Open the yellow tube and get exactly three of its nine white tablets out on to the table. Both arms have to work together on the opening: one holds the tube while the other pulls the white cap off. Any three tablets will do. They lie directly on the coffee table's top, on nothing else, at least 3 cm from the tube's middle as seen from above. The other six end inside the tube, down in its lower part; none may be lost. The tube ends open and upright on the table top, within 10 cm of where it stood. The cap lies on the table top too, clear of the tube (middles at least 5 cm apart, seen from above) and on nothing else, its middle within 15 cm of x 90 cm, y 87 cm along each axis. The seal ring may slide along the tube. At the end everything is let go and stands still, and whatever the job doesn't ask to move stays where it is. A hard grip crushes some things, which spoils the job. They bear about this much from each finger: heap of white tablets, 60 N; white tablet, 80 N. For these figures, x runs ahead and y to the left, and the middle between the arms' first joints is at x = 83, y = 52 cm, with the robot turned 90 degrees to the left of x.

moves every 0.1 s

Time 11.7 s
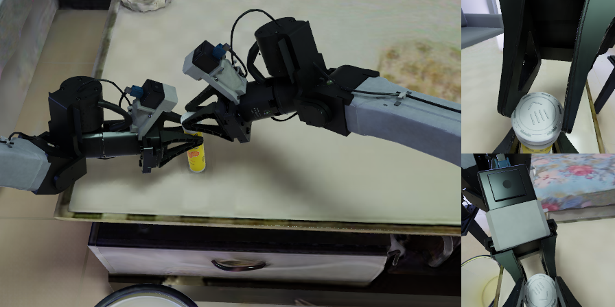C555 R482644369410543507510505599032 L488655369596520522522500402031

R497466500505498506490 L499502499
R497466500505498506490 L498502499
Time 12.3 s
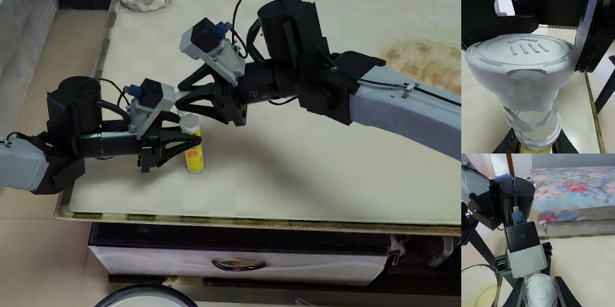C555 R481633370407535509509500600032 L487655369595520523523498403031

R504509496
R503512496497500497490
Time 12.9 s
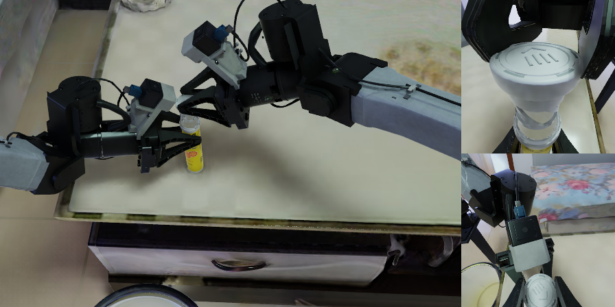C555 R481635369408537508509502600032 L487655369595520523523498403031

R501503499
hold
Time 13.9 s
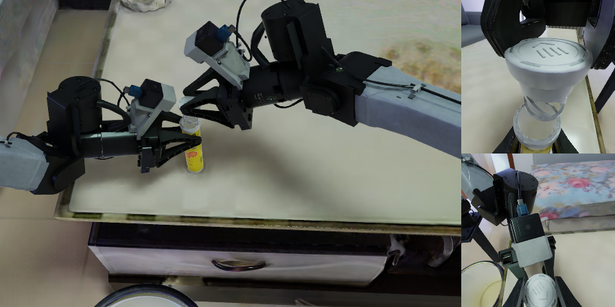C555 R483633368408538507509502600032 L488655369595520522523499403031

R535477499501502501490
R535482500
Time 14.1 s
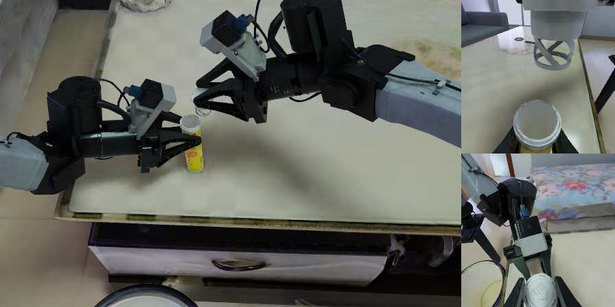C555 R489628368407536510511501599032 L488655369595520522523499403031

R535496500500502499490 L498493502501501502490
R536512499 L495487505502501504490
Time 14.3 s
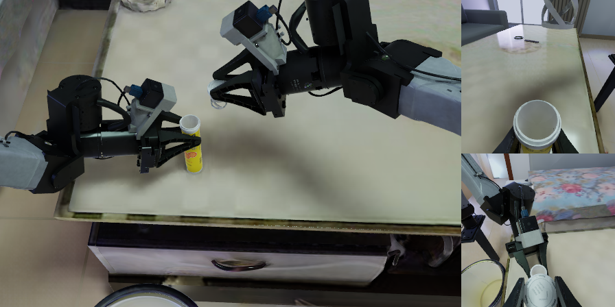C555 R495626368407536511512501599032 L487655369595523522523498403031

R532518500 L495484506503501503490
R528525503499501499490 L493482511507500506490
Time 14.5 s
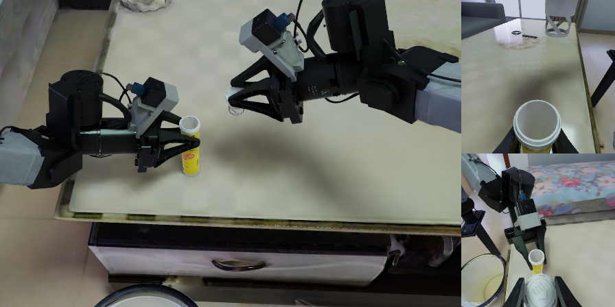C555 R501629368408537512513502599032 L487655368594528520521498402031

R525529503 L491481514510501510490
R521531501 L490478517513500510490
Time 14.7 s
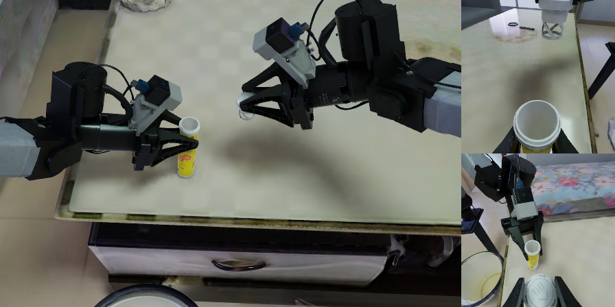C555 R504632368408536513514501599032 L486655367593534518520497402031

R521534503499501499490 L487479523516500510490
R521535503 L485479527518499512490
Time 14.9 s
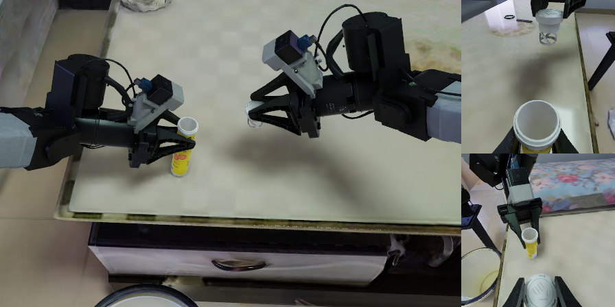C555 R508639368408536513515502599032 L485656367590542515516501401031

R520532503 L485478528518498510490
R520534503499501499490 L485478530520498511490
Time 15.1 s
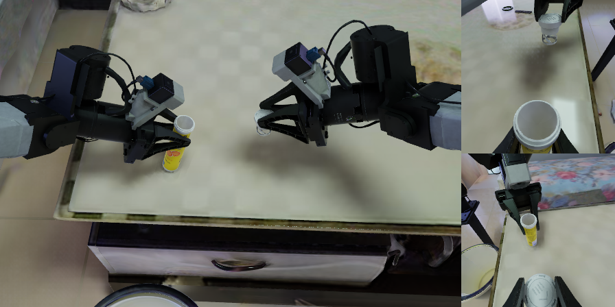C555 R512644369408536514516502599032 L483656369586548515514506401031

R519536503 L484479531520498513490
R517535502 L486479531520498511490
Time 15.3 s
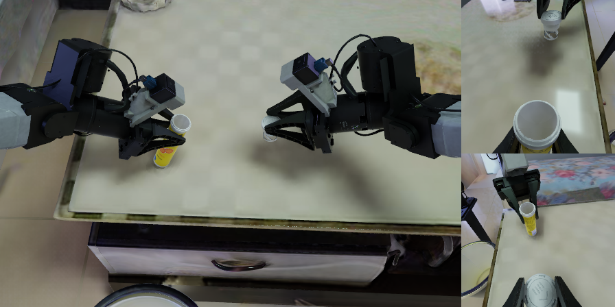C555 R515648369408536515517501599032 L480657370582555517513512401031

R513539502499501499490 L485479534522499513490
R509545502 L485480535522500515490
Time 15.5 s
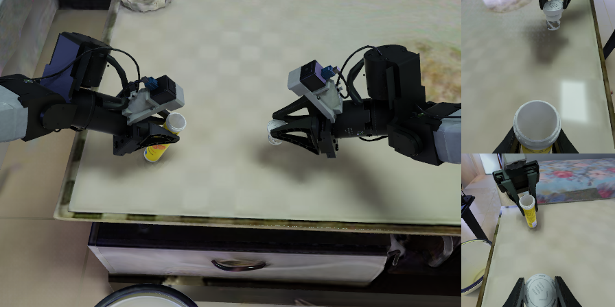C555 R517650370408534517517500598032 L478657371578560519511516402031

R506549501497501497490 L485481538523501517490
R504553502495501496490 L484485540522501519490
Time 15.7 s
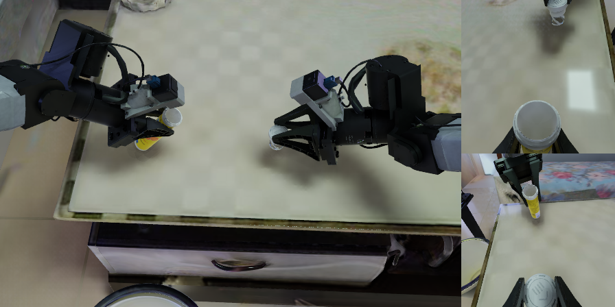C555 R518655369407533518518498598032 L475656374570568522506526404031

R502549502494501496490 L483490539521501520490
R502544503494501496490 L482491540522501520490
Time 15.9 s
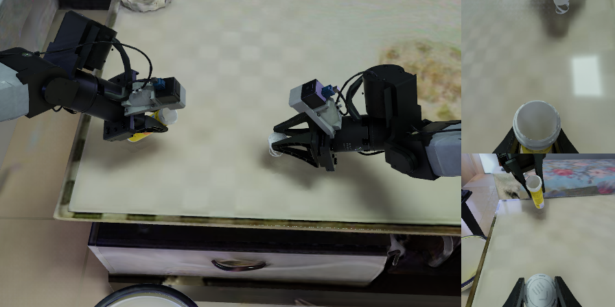C555 R518659369407533517518498598032 L472657377562575525500532405031

R502540503495501496490 L482490539522501520490
R502537503495501497490 L482491539521501521490
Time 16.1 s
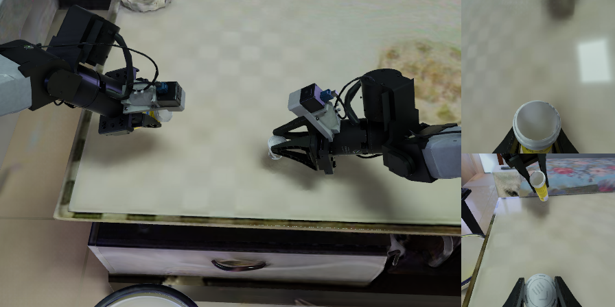C555 R518661369407533517518498598032 L469658380553579530494539408031

R502536502495501497490 L482491538520500522490
R502536502495501496490 L482492538520500522490
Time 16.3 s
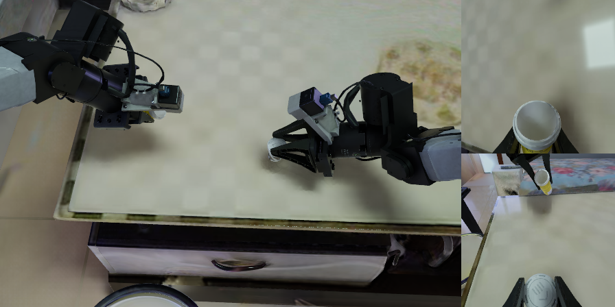C555 R518663369407533517518498598032 L466659384543583535487544411031

R503533502494501496490 L483492536520501522490
R502531502495501496490 L485493534519501522490
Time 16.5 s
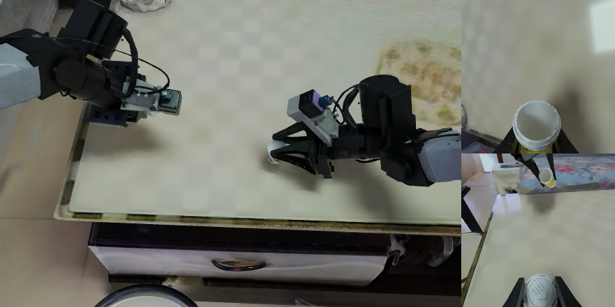C555 R518664369407534517518498598032 L463660387533586540480547414031

R502529502495501497490 L486494533519501522490
R502528502495501497490 L486494533519501523490
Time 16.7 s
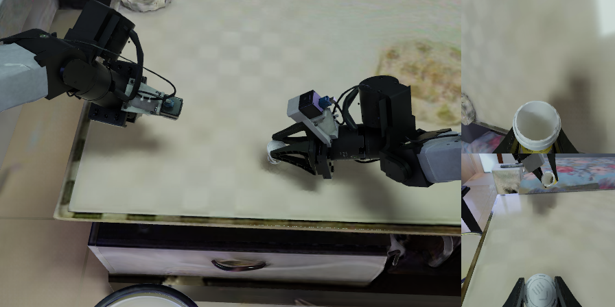C555 R518664369407533517518498598032 L460662389524586544472550418031

R503528502495501496490 L486495531518501522490
R503527502495501496490 L488495529517500520490
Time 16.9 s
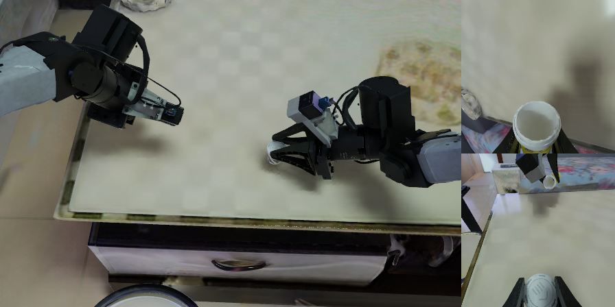C555 R518665369407533517518498598032 L458663391514586549464550421031

R503526502495501496490 L490494527515500516490
R502522502496501497490 L493492525514499513490
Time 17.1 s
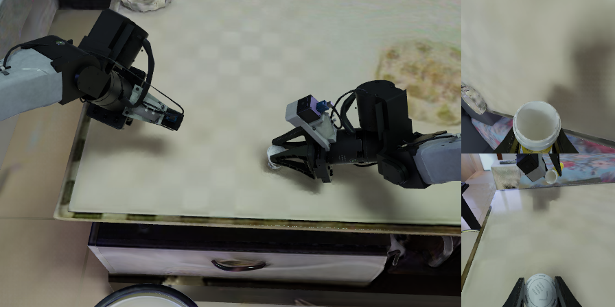C555 R518668369408535517518500598032 L457664393508585552459550424031

R502512501498501498490 L496497521511499507490
R501505501 L500503518509498503490
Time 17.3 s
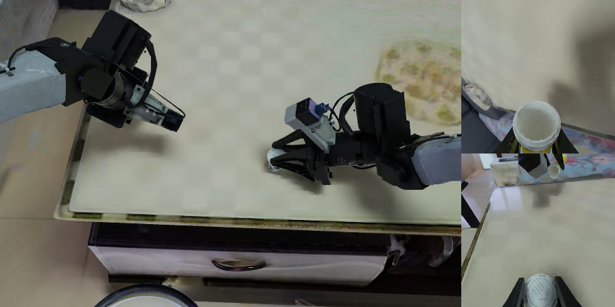C555 R518670369408536516518501598032 L456664395504582557456552427031

R501503501 L500509513506498501490
R501503501 L499516508503498501490
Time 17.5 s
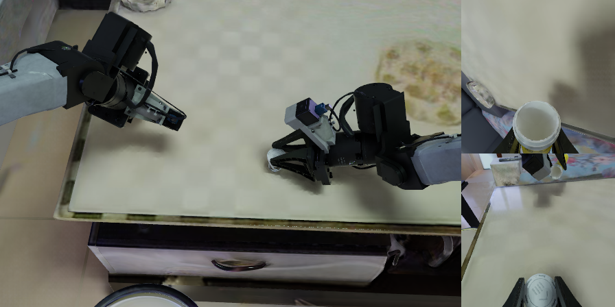C555 R518670369408536516518501598032 L456665396504581558455553428031

R501503501 L499514507
R501503501 L500510507
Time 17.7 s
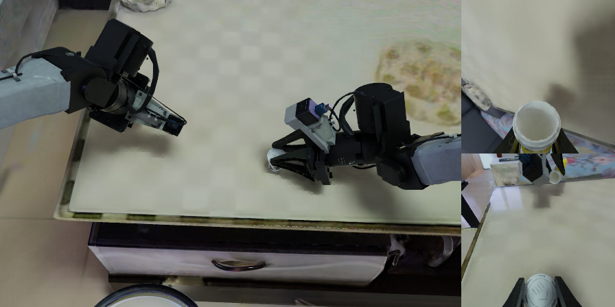C555 R518670369408536516518501598032 L455667396503582558455553428031

R501502501 L501508508503498499490
R501502501 L501508508503498499490
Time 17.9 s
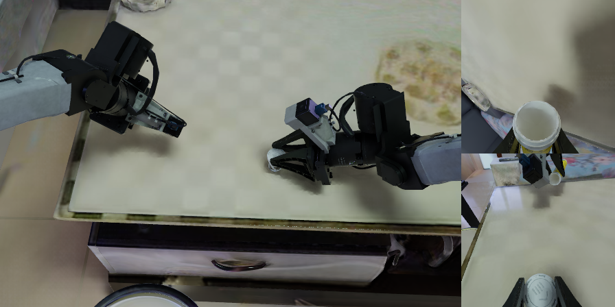C555 R518670369408536516518501598032 L455668396503581558455553428031

R501502500 L501510508502498499490
R501502500 L501510507
